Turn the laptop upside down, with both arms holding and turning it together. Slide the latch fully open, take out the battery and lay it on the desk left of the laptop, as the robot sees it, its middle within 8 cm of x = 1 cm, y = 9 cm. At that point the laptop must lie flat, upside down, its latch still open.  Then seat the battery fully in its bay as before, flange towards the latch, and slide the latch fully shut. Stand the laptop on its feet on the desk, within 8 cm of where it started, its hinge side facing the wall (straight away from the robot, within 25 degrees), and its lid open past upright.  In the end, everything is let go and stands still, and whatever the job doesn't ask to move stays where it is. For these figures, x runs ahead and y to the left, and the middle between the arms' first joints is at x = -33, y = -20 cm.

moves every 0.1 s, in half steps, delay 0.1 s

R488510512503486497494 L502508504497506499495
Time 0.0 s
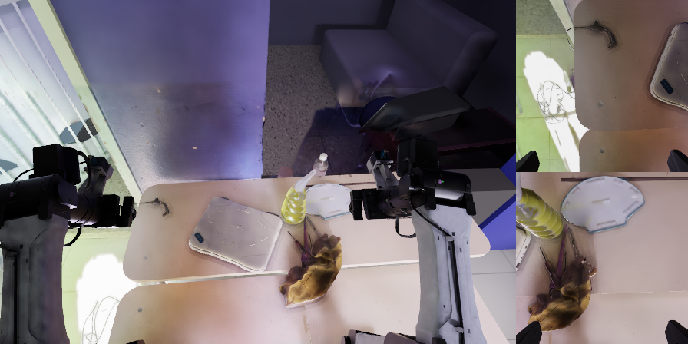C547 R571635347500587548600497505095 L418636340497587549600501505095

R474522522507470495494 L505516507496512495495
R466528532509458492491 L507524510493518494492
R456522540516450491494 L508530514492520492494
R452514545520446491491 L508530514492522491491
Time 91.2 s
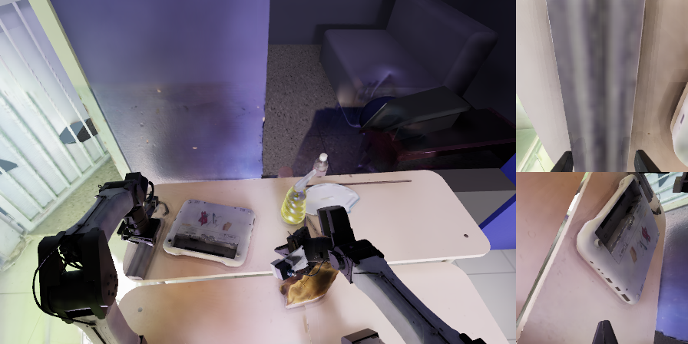C547 R515672337426560530469430564000 L417694352490600501599510490046

L499522498
L499518498
L500516496
L500516496
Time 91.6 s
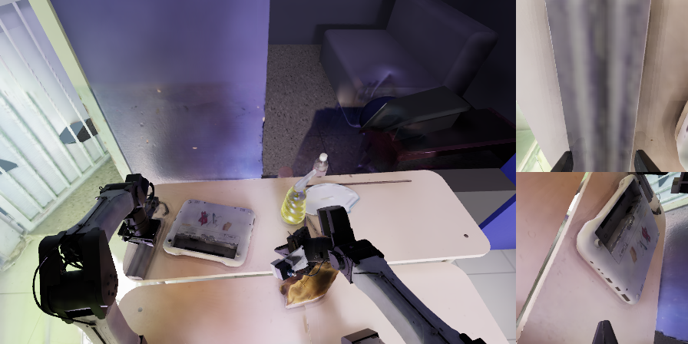C547 R515672337426560530469430564000 L417694352490599502599510490046

L499516494
L500512496
L501508497
L500506500
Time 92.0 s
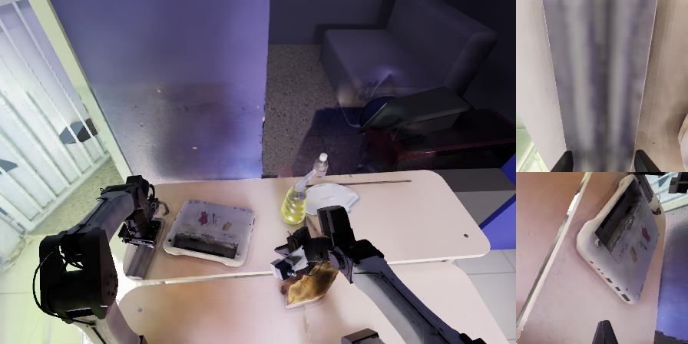C547 R515672337426560530469430564000 L417696352489599502599511492046

L500504500
L499504498
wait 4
L500502500498502501495
L500502500498500501495
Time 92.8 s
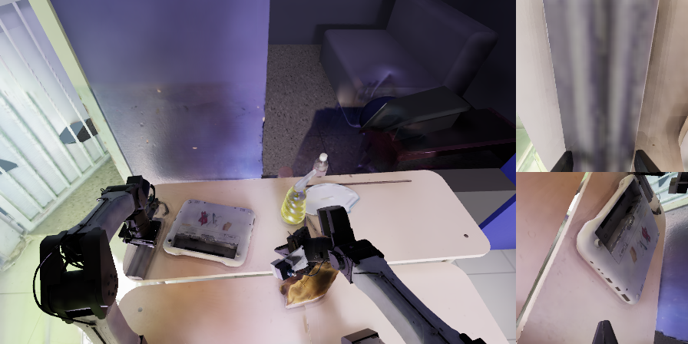C547 R515672337426560530469430564000 L417696352489599502599511492044

L500502500498500501492
L500502500498500501492
L499502498500500500492
L499502498500500500492
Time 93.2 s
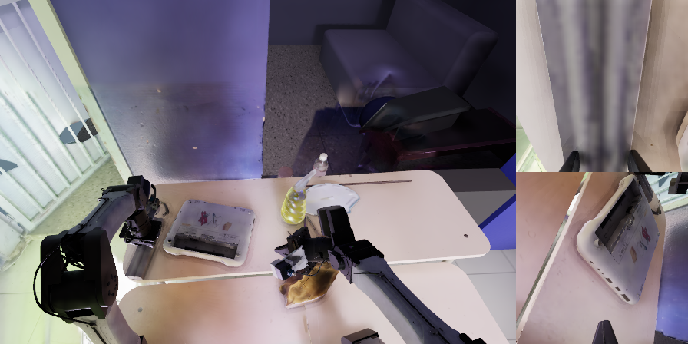C547 R515672337426560530469430564000 L418696352489599502599511492037

L500502500500500500495
L500502500500500500495
L500502500500500500506
hold
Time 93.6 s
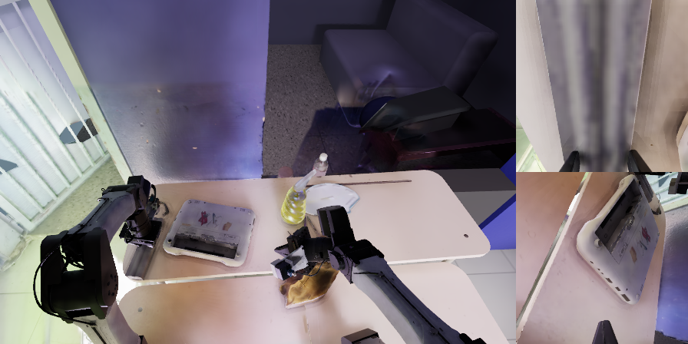C547 R515672337426560530469430564000 L418696352489599502599511492037

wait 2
L500456500
L500412500
L509398501500512500500
L519398503504522500500
L530430494503536501500
L542448486501546502500
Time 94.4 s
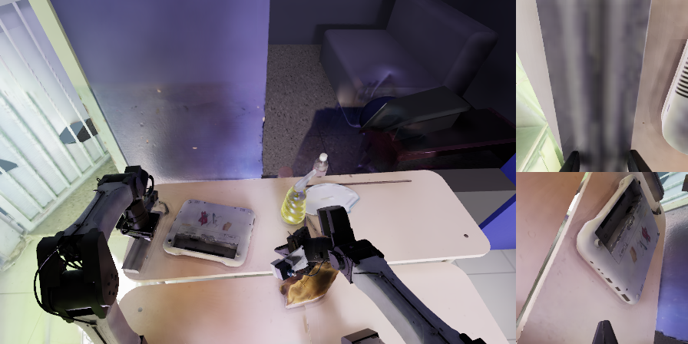C547 R515672337426560530469430564000 L419687352489599500598511486037

L546452491505552502500
L544452496510556502500
L542456495512556503500
L542460495512556503500
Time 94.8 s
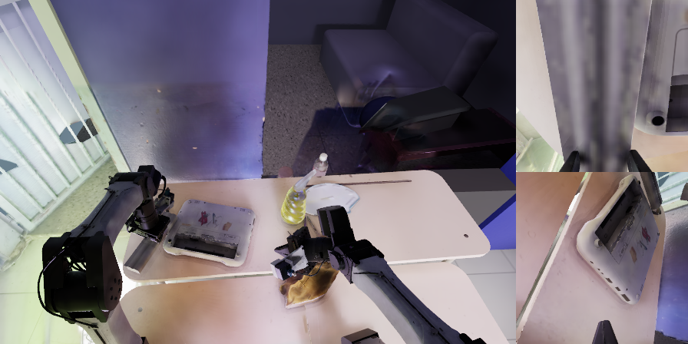C547 R515672337426560530469430564000 L427686351489599501592510461037

L540464498512556502500
L541462504513556501500
L553464501512558497500
L560466498511560495500
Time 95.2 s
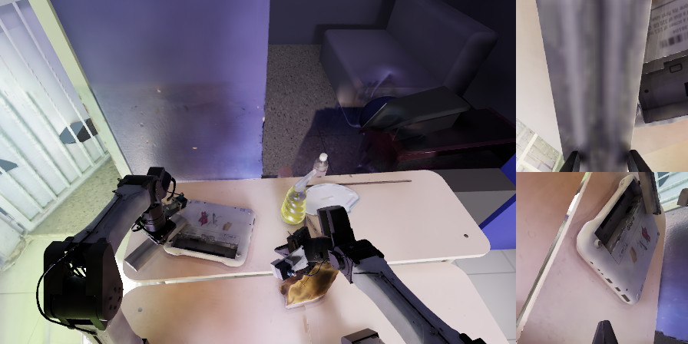C547 R515672337426560530469430564000 L432685350486599504578513439037

L555464502513558495500
L548464506513556495500
L549462507514556496500
L550464505514558496500
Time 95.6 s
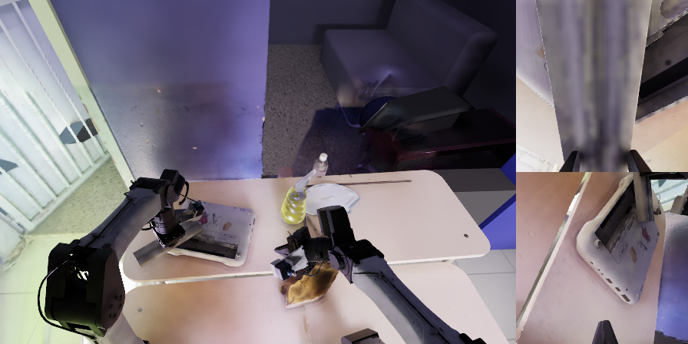C547 R515672337426560530469430564000 L439685349488599507559513420037

L552464504514558496500
L550462505513558495500
L553466497508560494500
L554466499510558493500
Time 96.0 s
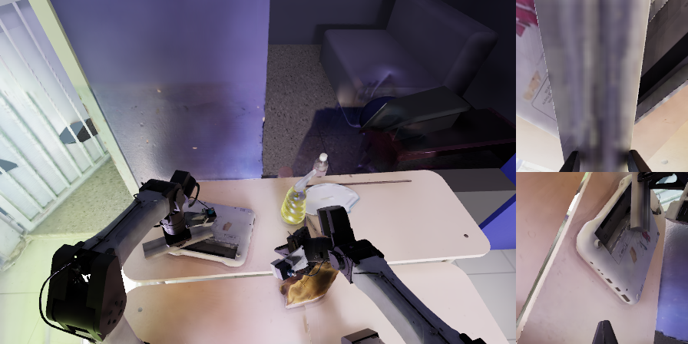C547 R515672337426560530469430564000 L447685349490599511532513406037

L552464500512558493500
L553464501512558493500
L554462503512558493500
L553462506512556493500
